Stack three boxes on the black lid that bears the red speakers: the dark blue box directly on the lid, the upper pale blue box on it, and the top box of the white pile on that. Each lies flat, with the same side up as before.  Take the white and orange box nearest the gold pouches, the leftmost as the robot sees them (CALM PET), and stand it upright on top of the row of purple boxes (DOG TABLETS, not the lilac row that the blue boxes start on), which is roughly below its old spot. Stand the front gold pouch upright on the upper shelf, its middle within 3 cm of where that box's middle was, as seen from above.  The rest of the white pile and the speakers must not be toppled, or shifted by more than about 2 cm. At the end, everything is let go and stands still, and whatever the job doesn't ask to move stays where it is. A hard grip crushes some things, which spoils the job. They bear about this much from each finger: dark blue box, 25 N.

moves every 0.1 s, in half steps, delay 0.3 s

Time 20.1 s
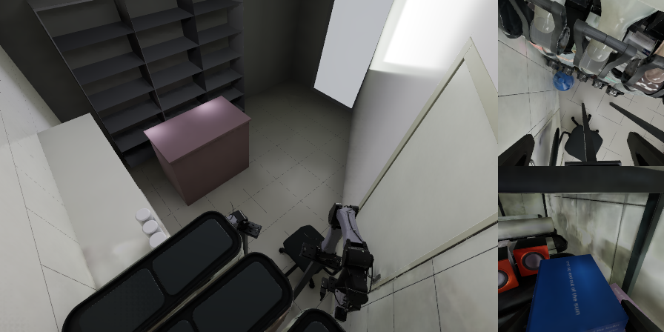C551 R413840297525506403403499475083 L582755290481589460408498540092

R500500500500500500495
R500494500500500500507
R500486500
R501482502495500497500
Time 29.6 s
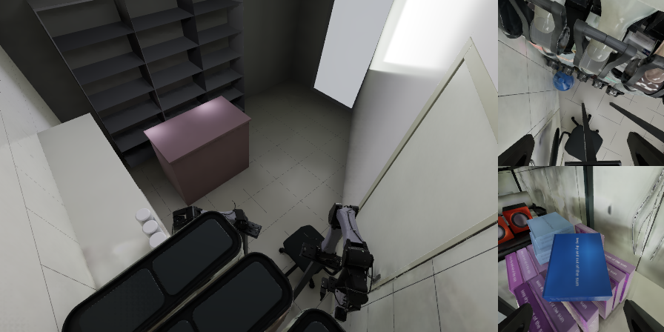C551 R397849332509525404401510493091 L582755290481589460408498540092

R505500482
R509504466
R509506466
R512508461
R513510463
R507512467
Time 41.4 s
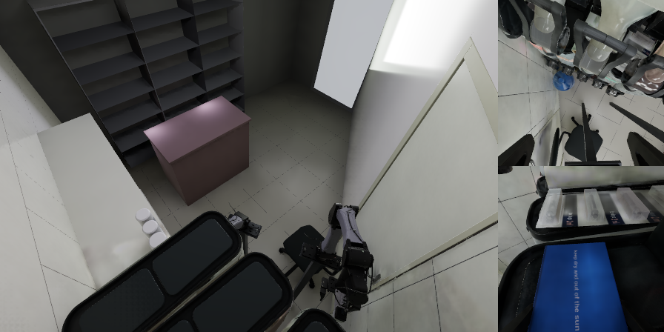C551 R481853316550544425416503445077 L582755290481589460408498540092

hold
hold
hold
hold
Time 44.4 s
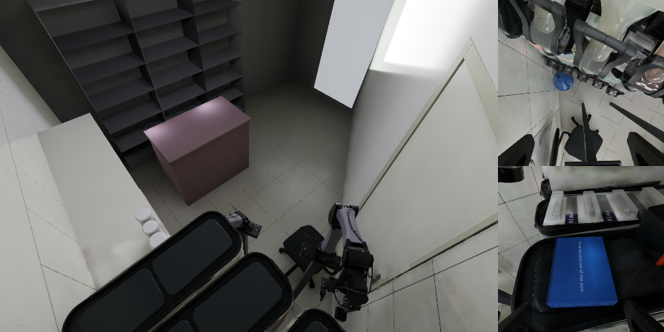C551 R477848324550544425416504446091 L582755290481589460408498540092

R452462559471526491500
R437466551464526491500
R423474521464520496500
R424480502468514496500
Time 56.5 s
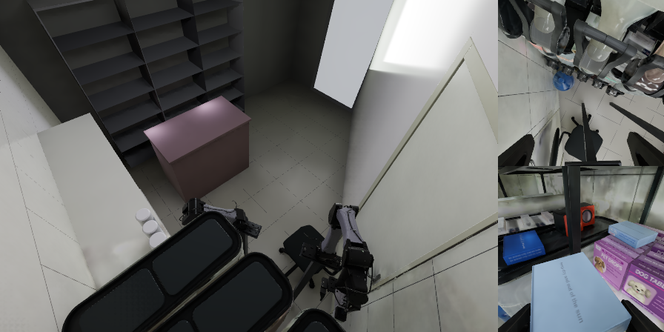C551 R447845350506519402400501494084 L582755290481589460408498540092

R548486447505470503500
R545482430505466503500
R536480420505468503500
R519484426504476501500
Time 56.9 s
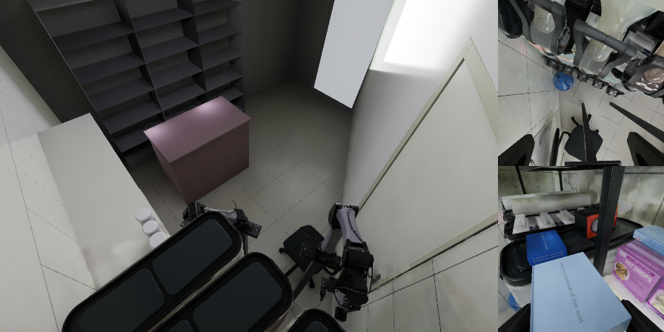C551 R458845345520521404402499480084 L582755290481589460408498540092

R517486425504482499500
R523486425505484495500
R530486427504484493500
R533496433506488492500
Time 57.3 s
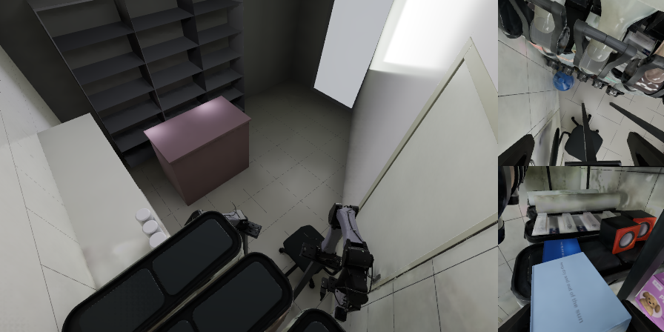C551 R465843335536524410408497462084 L582755290481589460408498540092

R532504441506494492500
R530510452506498492500
R524514466506500490500
R518520474504502491500
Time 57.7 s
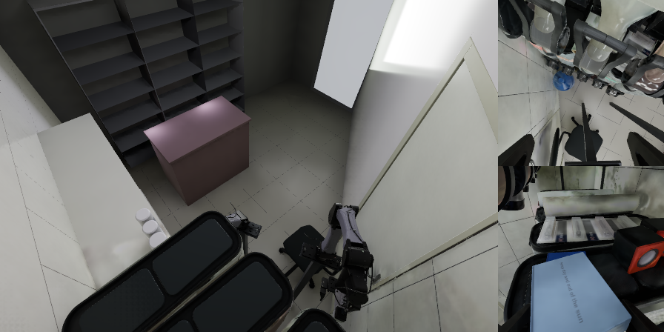C551 R471842324546526415412498452084 L582755290481589460408498540092

R514518477502502493500
R515516479
R516512481
R512512482499500496500
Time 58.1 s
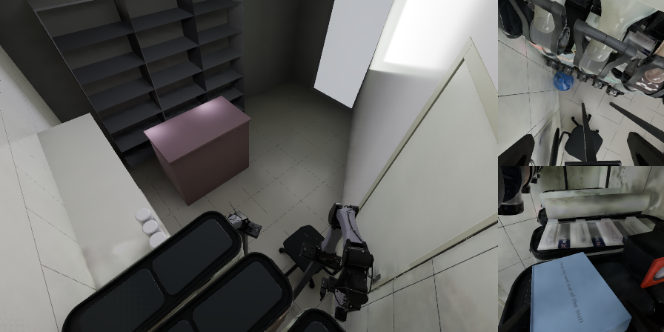C551 R476843318549527417414501449084 L582755290481589460408498540092

R508512485
R510514491
R512518497499500496500
R514518498
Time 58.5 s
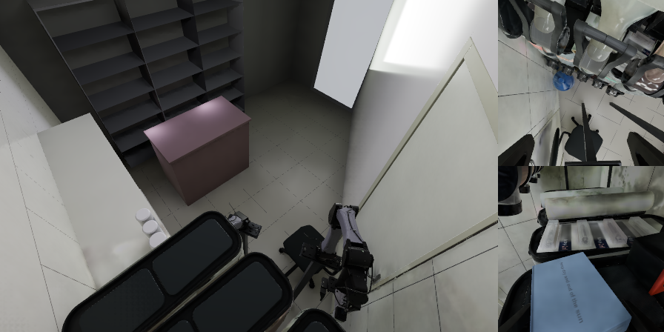C551 R478844315550526417414502449084 L582755290481589460408498540092

R510516497
R505510496
R506510498
R504510499
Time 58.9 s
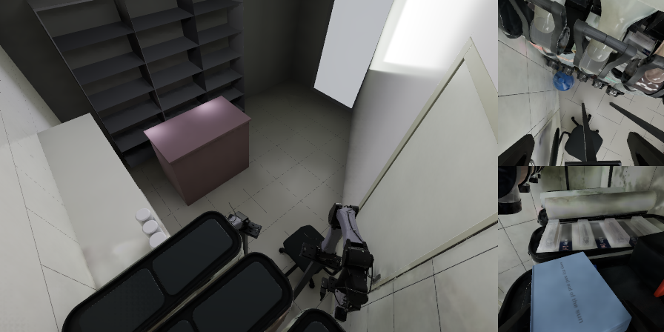C551 R479846314550525417414502448084 L582755290481589460408498540092

R504510501
R504510501
R504510501
R504508501
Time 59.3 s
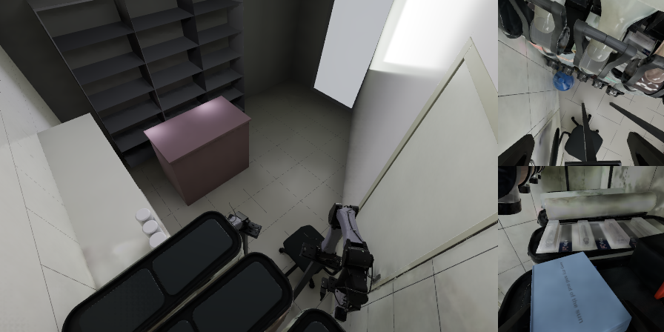C551 R480846314550525417414502448084 L582755290481589460408498540092

R502508501
R501504502
R501504502
R501504502
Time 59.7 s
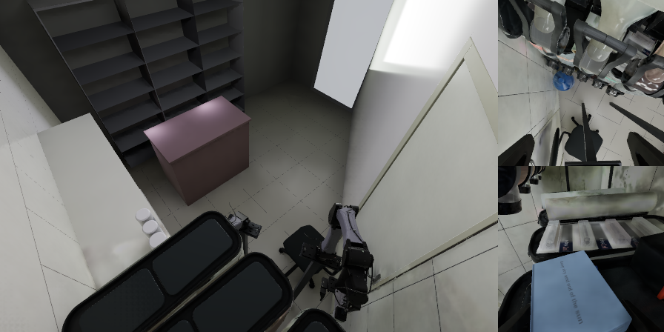C551 R480846314551524417414502448083 L582755290481589460408498540092

R501504502
R501504502
R501504502
R501504502
R501504502
R501504502
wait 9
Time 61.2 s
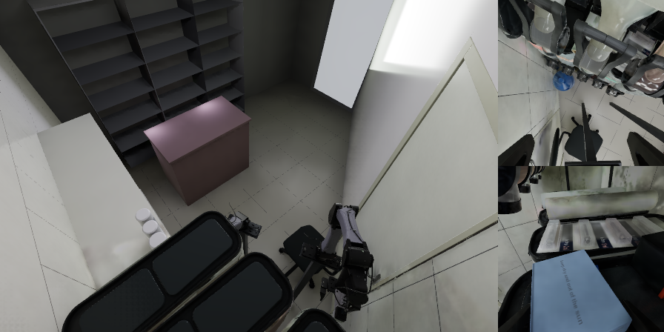C551 R480847314551524417414503448083 L582755290481589460408498540092

hold
R500498500500498500514
R500498500500498500509
R500496500498498501506
R499490496494498502500
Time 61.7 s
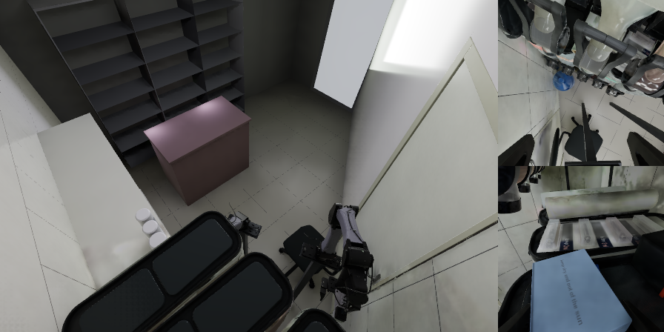C551 R480847314551525417414504449084 L582755290481589460408498540092

R499490496494498502500
R499490496494498502500
R499490496494498502500
R499490496494498502500
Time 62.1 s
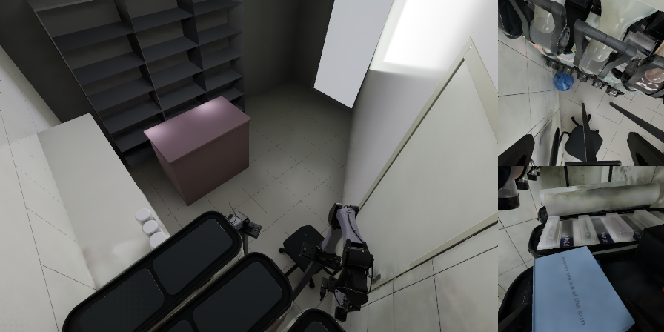C551 R480848315551526418414505449091 L582755290481589460408498540092

R499490496494498502500
R499490496
R499492498
R499494498
R499496498
hold
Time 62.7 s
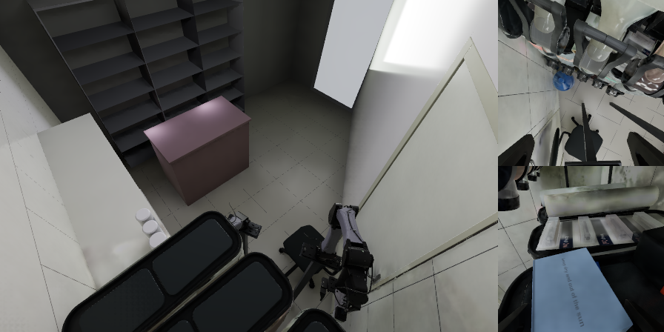C551 R480848314550526418414504449091 L582755290481589460408498540092

hold
hold
hold
R495490512
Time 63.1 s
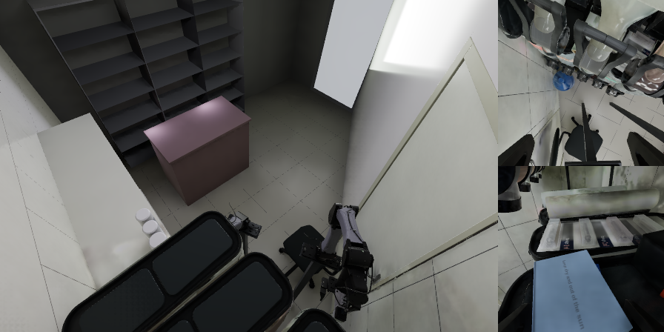C551 R480847314551525418415503448091 L582755290481589460408498540092

R489480522499498498500
R490480530
R486482533
R490488532
R494492533
R494492533
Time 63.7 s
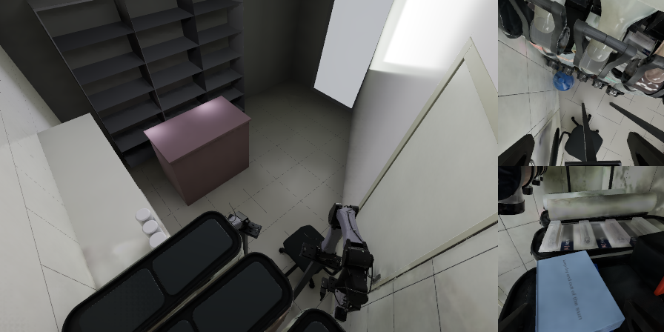C551 R478845316551523417415502448091 L582755290481589460408498540092

R494492533
R494492533
R494492533503498495500
R495492535505500495500
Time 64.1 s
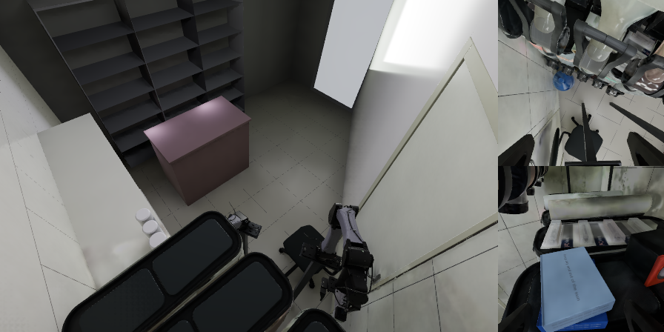C551 R476844320551523417415501448091 L582755290481589460408498540092

R496492538505502495500
R491490544503510497500
R485490550504516499500
R471492560504526501500
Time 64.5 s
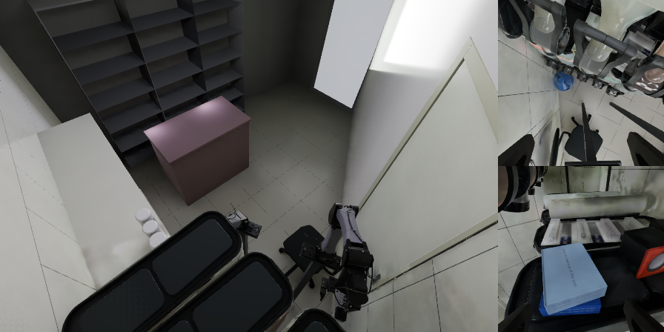C551 R473844323551523417414501448091 L582755290481589460408498540092

R455490564505536509500
R438488563507542511500
R431490558508544512500
R442494537508534512500
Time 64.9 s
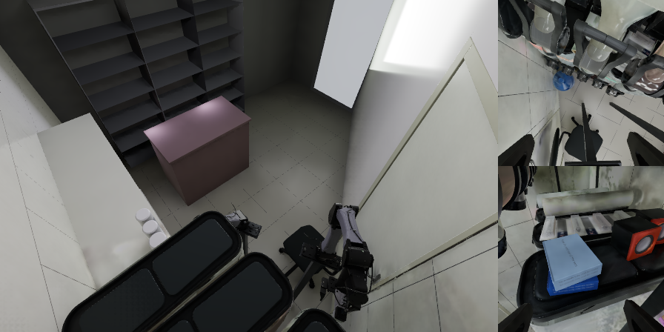C551 R469843331541525412409504458091 L582755290481589460408498540092

R439498533509534510500
R433500535510536506500
R438498532511534501500
R426498531509536502500
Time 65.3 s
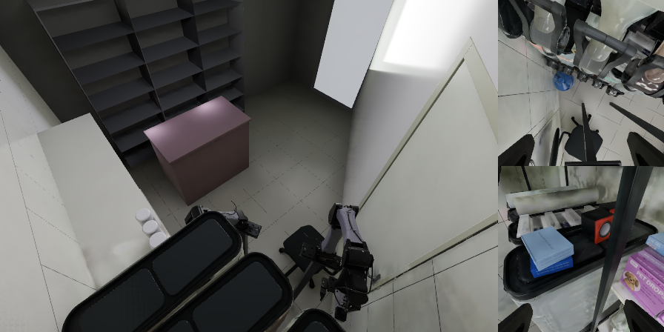C551 R460842340522527406403502478091 L582755290481589460408498540092

R423498530509536502500
R419498529509538502500
R408498534511540501500
R404496535511542501500
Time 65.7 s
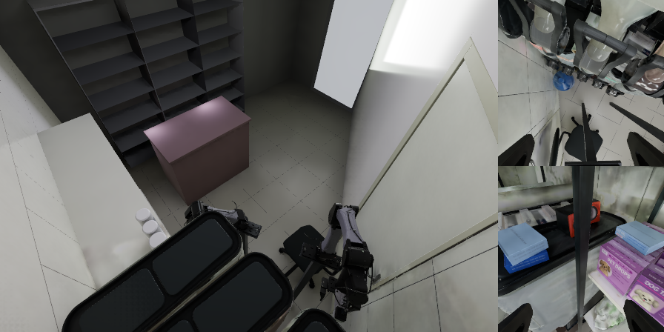C551 R449842344505530405400499495091 L582755290481589460408498540092

R406494534509540502500
R407496538508544500500
R406496543508546500500
R414496540508542500500
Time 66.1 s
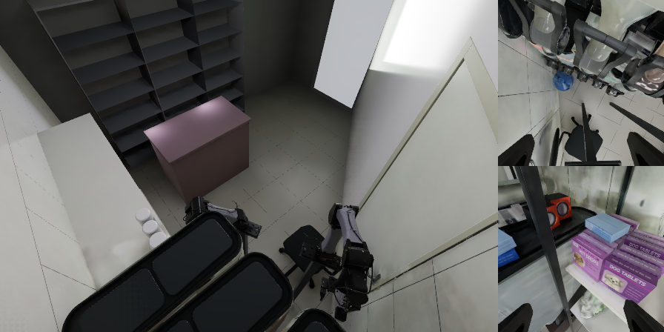C551 R437842349488533406401499512091 L582755290481589460408498540092

R411500545508544498500
R408504548507548496500
R419504543505544496500
R418508548505546495500
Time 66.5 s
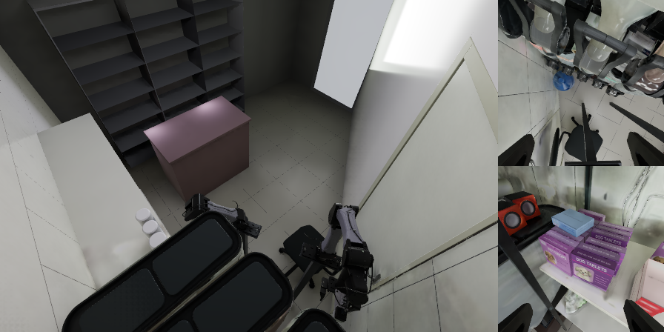C551 R426842354471535411405499530091 L582755290481589460408498540092

R417516552504550493500
R428518549504544493500
R425518552504548493500
R420514555503550495500
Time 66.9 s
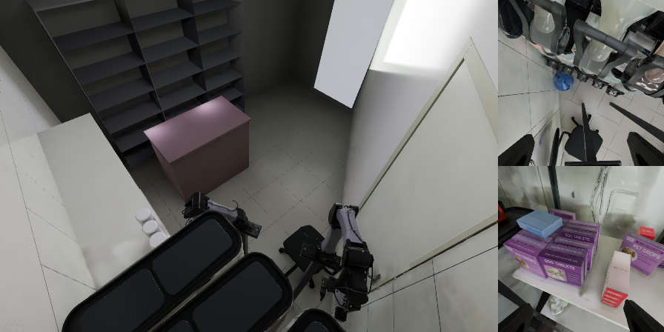C551 R414842359456537418412500547091 L582755290481589460408498540092

R426512549503546497500
R420512555502550499500
R417510560502554499500
R428508553502548499500
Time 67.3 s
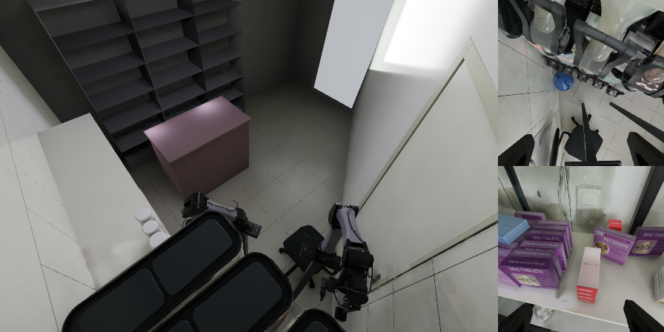C551 R405843364444538426420501561091 L582755290481589460408498540092

R424508554501550502500
R418510556501554502500
R409512562499562504500
R407510567498564507500
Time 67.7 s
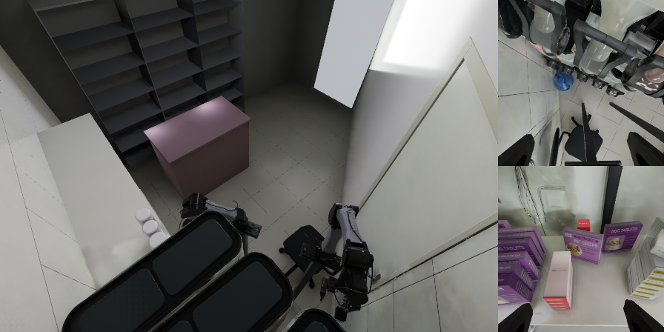C551 R394844370430538439435501576091 L582755290481589460408498540092

R433506552499552504500
R440506548500548506500
R446504544500546506500
R446506544500546506500
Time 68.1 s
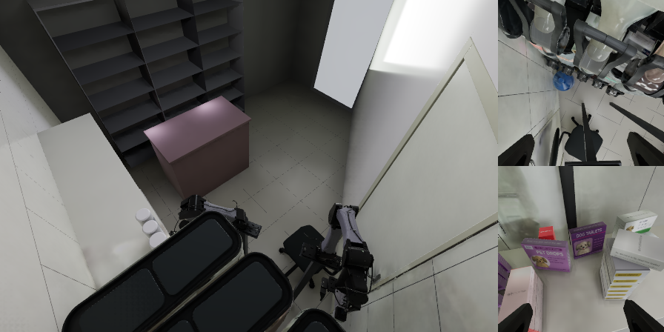C551 R381846377418537457454501589091 L582755290481589460408498540092

R461504538500538506500
R468504534500534506500
R471506531499532504500
R473504528500530506500
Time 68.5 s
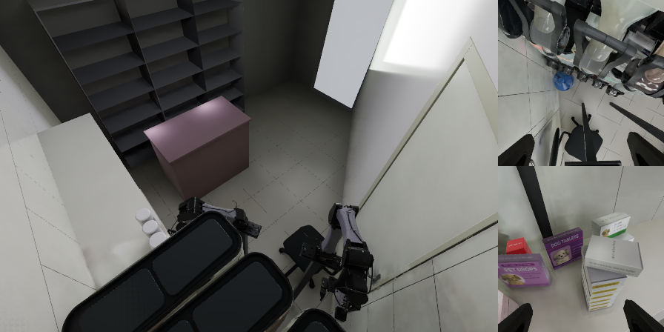C551 R374847380411535469467501595091 L582755290481589460408498540092

R474500526500528506500
R478502525502526506500
R478502525502526506500
R480504524502526506500
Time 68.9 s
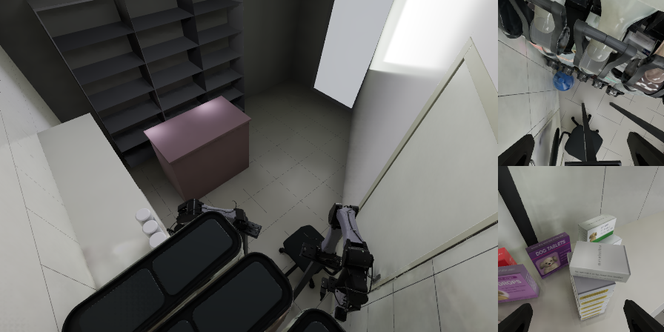C551 R369847383408532480479501598091 L582755290481589460408498540092

R484504523501524504500
R491506521501520502500
R495504520501516502500
R497506518500514500500
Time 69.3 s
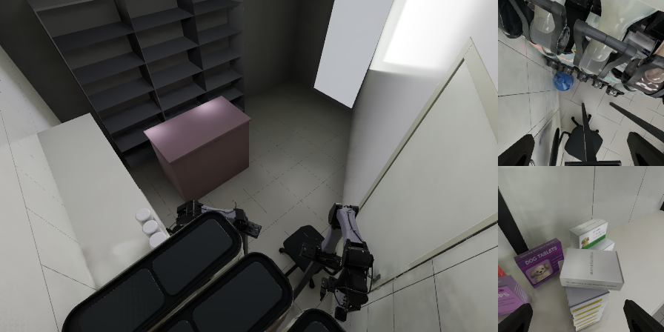C551 R366847384406530485485500599091 L582755290481589460408498540092

R498506515500512500500
R498506515500512500500
R498506515501512502500
R497506513502510501500
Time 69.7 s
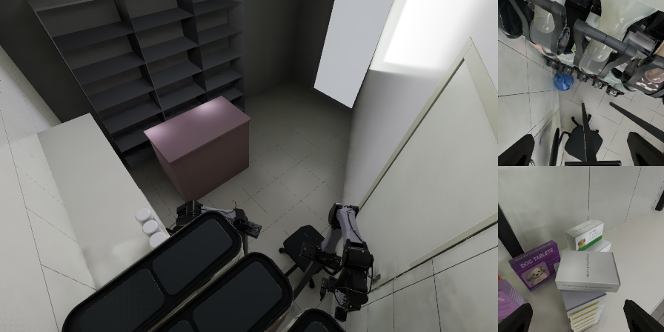C551 R365847385405530488488500599091 L582755290481589460408498540092

R498502509501506502500
R499496504
R498492501
R498492499
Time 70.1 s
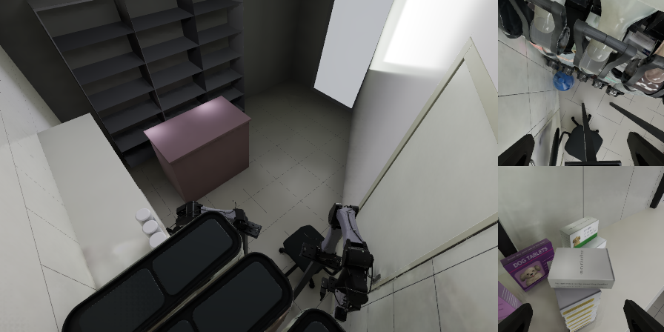C551 R365848386405530492492500600091 L582755290481589460408498540092

R498494499
R499496498
hold
hold
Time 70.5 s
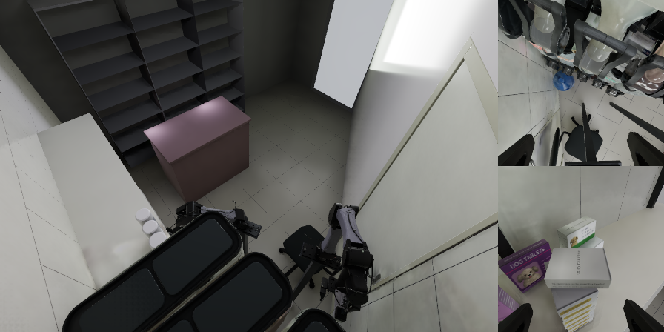C551 R365848387405530494493500600091 L582755290481589460408498540092

hold
hold
hold
R481502497501502502500
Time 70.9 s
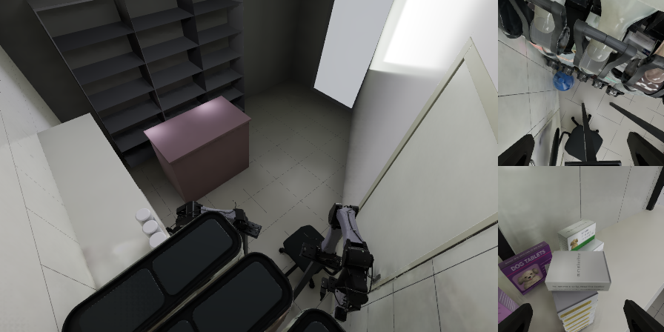C551 R365847387404529494493500600091 L582755290481589460408498540092

R458502497500504506500
R448502500500506506500
R456508506501506502500
R470516510503506495500
R476522511502504491500
R487524512503504489500
